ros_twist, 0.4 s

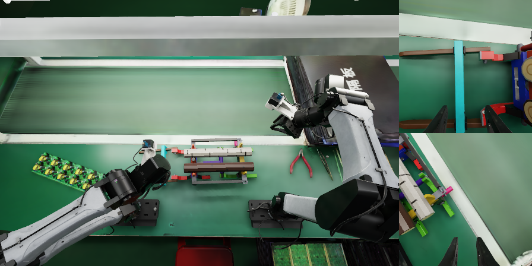R 279 -253 181, 21 44 -88, 84 -54 -7, 24. L 147 164 92, 48 -12 -87, 3 -99 15, 46. Camera 3 5 773, 38 2 -92, 1 -100 -2

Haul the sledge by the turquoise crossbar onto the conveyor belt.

right_twist: {linear: {x: 0.000, y: 0.000, z: 0.000}, angular: {x: 0.00, y: 0.00, z: 0.00}}
right_gripper: {position: 0.024}
left_twist: {linear: {x: -0.001, y: 0.001, z: -0.001}, angular: {x: 0.00, y: 0.01, z: 0.00}}
left_gripper: {position: 0.046}
